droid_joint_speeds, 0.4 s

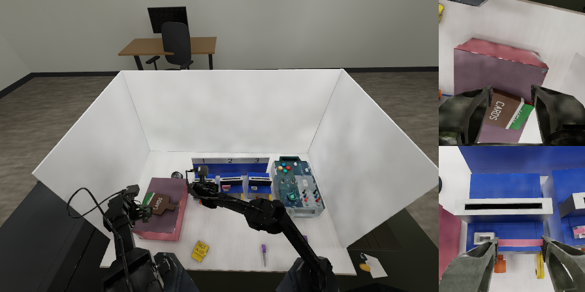R joints 57 42 -21 -42 56 80, 406 151 147, 62 -2 -79, -3 -100 1, 45. L joints 36 -27 47 -4 65 26, 180 406 227, 9 1 -100, -18 98 -1, 50. Camera -123 36 1010, 69 4 -72, 3 -100 -3

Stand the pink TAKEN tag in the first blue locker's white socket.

[0.01, 0.26, -0.46, 0.08, 0.17, -0.14, 0.49, 0.00, 0.00, 0.00, 0.00, 0.00, 0.00, 0.25]
